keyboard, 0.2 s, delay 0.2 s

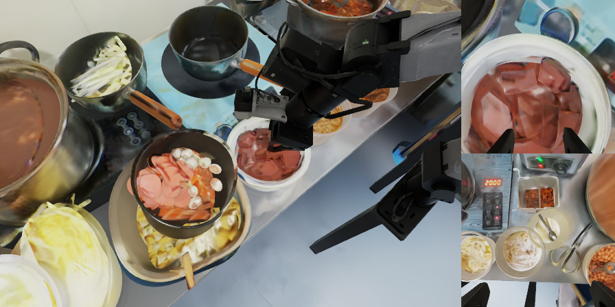R 615 277 721, -31 89 34, 75 1 66, 92. L 87 481 282, -35 94 6, 15 -1 99, 46. Camera 591, 0 89 45, 100 0 0

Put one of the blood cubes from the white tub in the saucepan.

L> a1
